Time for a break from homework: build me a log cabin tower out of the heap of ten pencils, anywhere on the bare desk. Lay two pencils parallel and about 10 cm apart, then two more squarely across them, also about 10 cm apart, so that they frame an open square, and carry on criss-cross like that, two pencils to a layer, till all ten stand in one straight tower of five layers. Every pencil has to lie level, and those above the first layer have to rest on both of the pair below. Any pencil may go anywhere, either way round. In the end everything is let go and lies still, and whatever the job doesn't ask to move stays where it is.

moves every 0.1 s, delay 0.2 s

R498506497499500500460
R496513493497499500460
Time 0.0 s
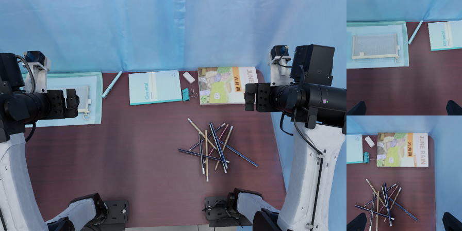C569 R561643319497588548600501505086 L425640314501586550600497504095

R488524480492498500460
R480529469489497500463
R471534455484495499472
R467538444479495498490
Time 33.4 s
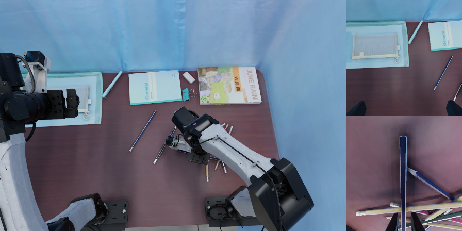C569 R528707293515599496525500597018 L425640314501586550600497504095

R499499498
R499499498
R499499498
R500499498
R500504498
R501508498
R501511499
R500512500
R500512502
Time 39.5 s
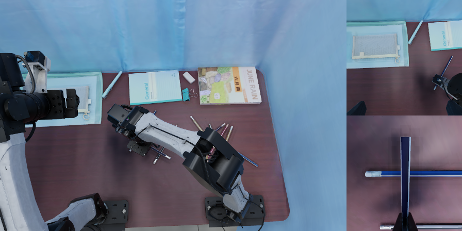C569 R478710301500600499548501588006 L425640314501586550600497504095

R498501500
R498501500
R498501500
R498501500
R498501500
R498501500
R498501500
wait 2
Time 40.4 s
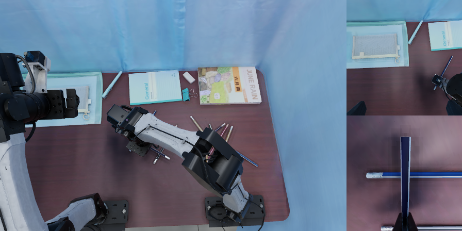C569 R477710301500600499549501587006 L425640314501586550600497504095

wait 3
R500502500
R500506500
R500508500
R501511499
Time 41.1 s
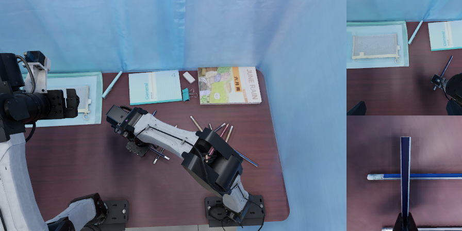C569 R477711301500600499549501587006 L425640314501586550600497504095

R502512498
R502510499
R502507499
R502504499
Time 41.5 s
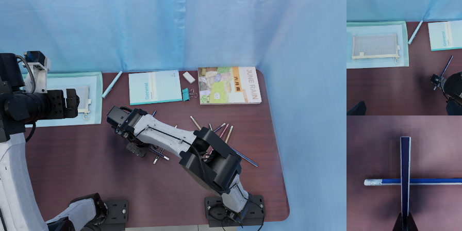C569 R477713301500600499549501587006 L425640314501586550600497504095

R502503499
R502502499
R502502498
R503502498
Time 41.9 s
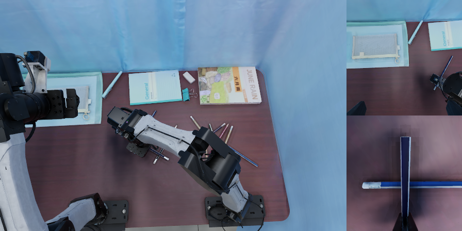C569 R477714301499600499549501587006 L425640314501586550600497504095

R503502498
R503502498
R503502498
R503501498
R502501499
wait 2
R501500500500500500514
R501500500500500500514
R501500500500500500511
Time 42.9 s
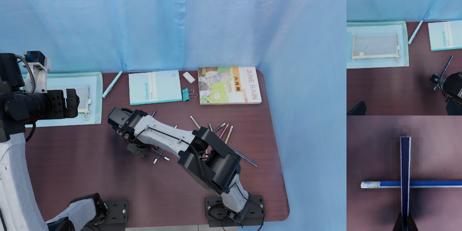C569 R477714301500600499549501587007 L425640314501586550600497504095

hold
hold
hold
R500492500
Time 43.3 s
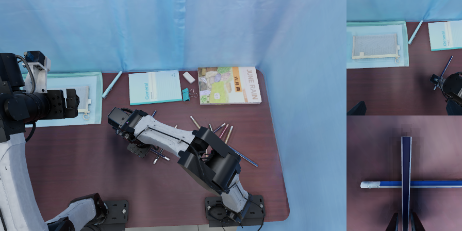C569 R477715301500600499549501587018 L425640314501586550600497504095

R500484500
R500472500
R499459501500501501500
R513458502501507502500
R529461500502513503500
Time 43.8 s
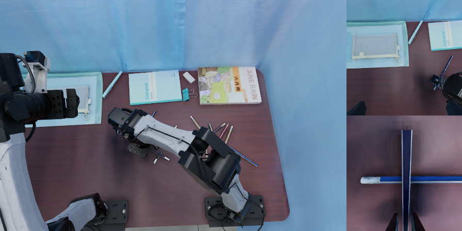C569 R478712300502600498549501587018 L425640314501586550600497504095

R553469497502526502500
R570477497502536502500
R576484498503545502500
R574487500504550503500
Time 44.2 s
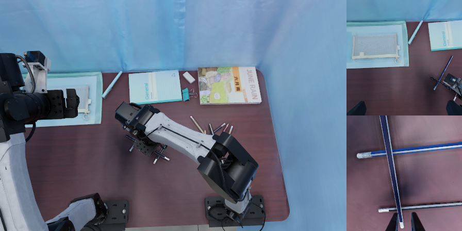C569 R491704300500600499565501576018 L425640314501586550600497504095

R569490502506550504500
R568493503507550503500
R561496503507542502500
R555498504507535501500
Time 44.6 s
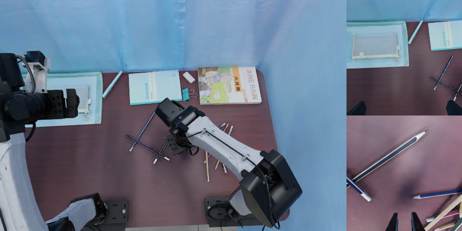C569 R516702298499600500594501534018 L425640314501586550600497504095

R539504505506524501500
R528510505505516500500
R514512506504508500500
R506511507505503500500
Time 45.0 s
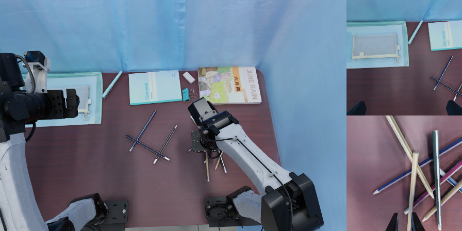C569 R531705298499600503600501503018 L425640314501586550600497504095

R502505509505502500500
R501501508504501500500
R502498508504501500500
R502498506503501499500
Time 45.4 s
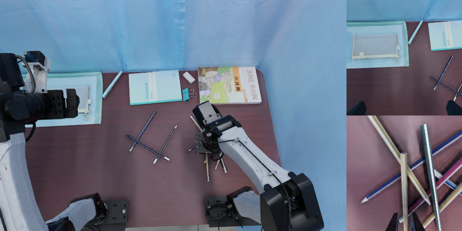C569 R531708298498600504600502501018 L425640314501586550600497504095

R503498505
R503499504
R503499504
R503499503
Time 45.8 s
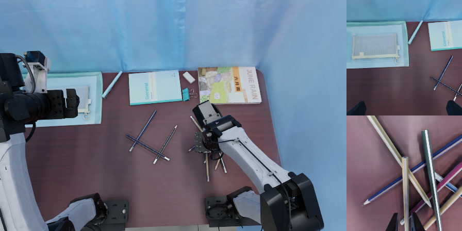C569 R531708299498600506600502501018 L425640314501586550600497504095

R503499503
R504499503
R504498503
R504498503
R503498503
R503498503
R503498503
R504499503
R504498503
R503499503
R503499503
R502499502
R502498502
R502499502
R502499502
R502499502
R502499502
R502504502
R502508502501499500500
R501510501
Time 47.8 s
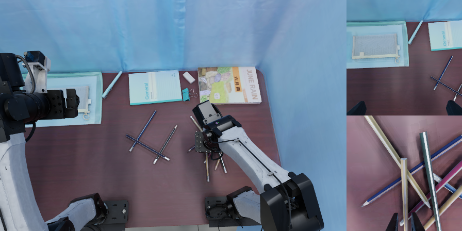C569 R532708299498600506600502501018 L425640314501586550600497504095

R500510502
R499509502500498500500
R499509502501497500500
R499510502500497500500
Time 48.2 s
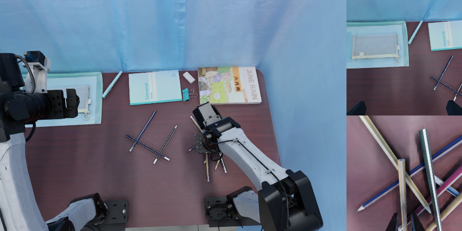C569 R532711299499600506600501500018 L425640314501586550600497504095

R499508502501497500500
R499505503
R499502502
R500500502
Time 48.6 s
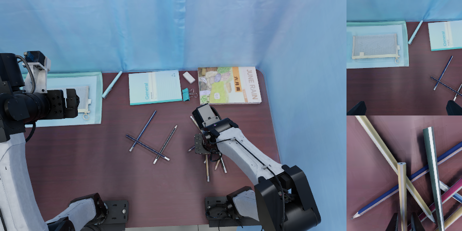C569 R532714299499600506600501501018 L425640314501586550600497504095

hold
hold
hold
R500500500500498500482
R500500500500498500482
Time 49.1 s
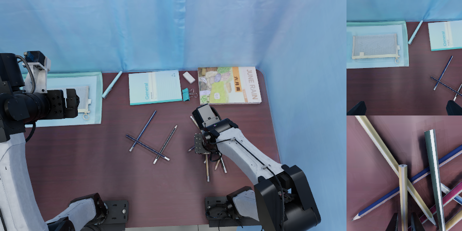C569 R532714299499600506600501502018 L425640314501586550600497504095

R500500500500499500495
hold
hold
hold
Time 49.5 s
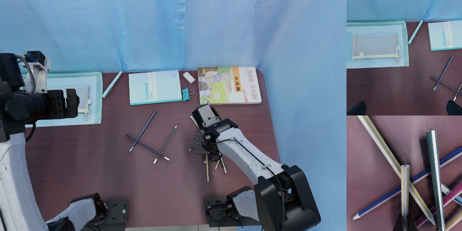C569 R532714299499600506600501503006 L425640314501586550600497504095

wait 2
R500493500
R500486500
R499474501
R498462503501499500496
R486462510501493501496
R476469513499487500496
R458480519497475499496
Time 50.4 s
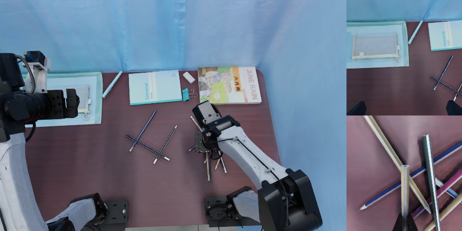C569 R531706301498600507600502504006 L425640314501586550600497504095

R446488525495467498496
R437493530496458498496
R434494532496454499496
R435497531496452500496
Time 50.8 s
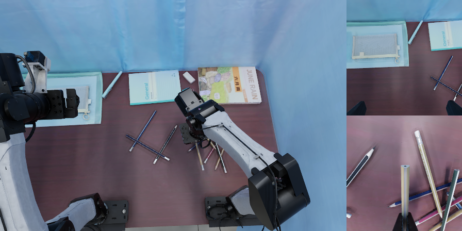C569 R515702310498600505594500534006 L425640314501586550600497504095

R437500530496452499496
R445505524496458499496
R452508519495464498496
R467514509495474498496
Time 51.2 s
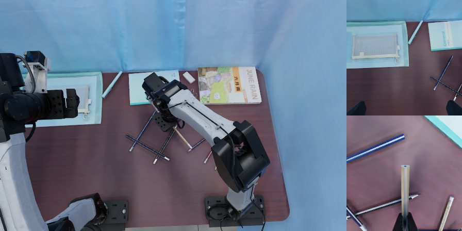C569 R492703323499600504566498575006 L425640314501586550600497504095

R479518504496482499496
R491518496496489499496
R494515497497494500496
R494510498498497501496
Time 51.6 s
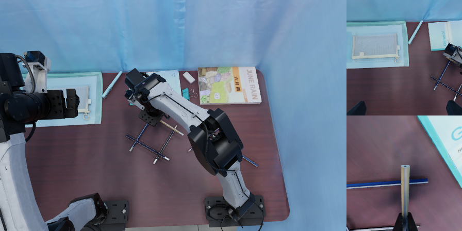C569 R486708326501600501552499585006 L425640314501586550600497504095

R494508497498498501496
R495506496498498501496
R496506495497499501496
R497506494497499501496
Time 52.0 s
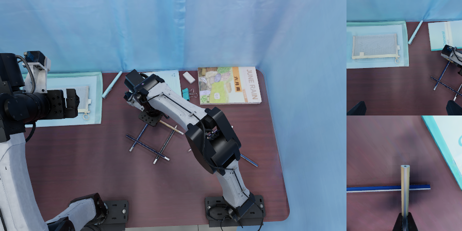C569 R486709327500600502550498586006 L425640314501586550600497504095

R497506494497499501496
R497505494497499501496
R496504495
R496504495
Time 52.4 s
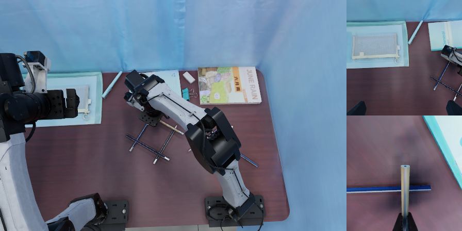C569 R486709327500600502550498587006 L425640314501586550600497504095

R496504495
R496503495
R496504495
R496504495
R496504495
R496504495
R496504495
R497503495
R497503496
R498501497
R499500498
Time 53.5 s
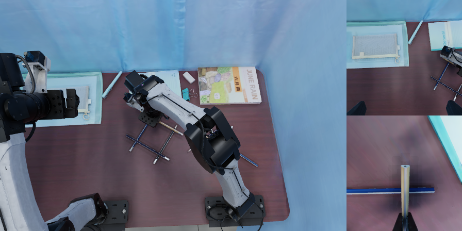C569 R485710326500600500549500587006 L425640314501586550600497504095

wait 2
R500503498
R500506498
R500509498
R500511498
R499511499
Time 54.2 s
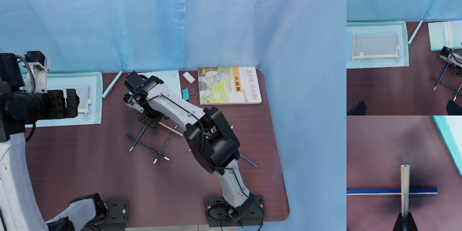C569 R485711325500600499549501587006 L425640314501586550600497504095

R499508500
R499505501
R499502501
hold
